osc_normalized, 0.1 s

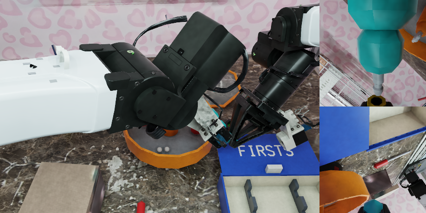R 271 -147 131, -34 59 -74, -91 1 42, 15. L 323 -32 227, 84 -12 -53, -29 72 -63, 15. Camera -56 19 543, 71 -4 -70, -6 -100 0

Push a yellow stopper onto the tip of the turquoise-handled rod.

[0.000, 0.000, 0.000, 0.000, 0.000, 0.000, 0.99, -0.015, -0.010, -0.007, 0.000, 0.000, 0.000, 1.00]
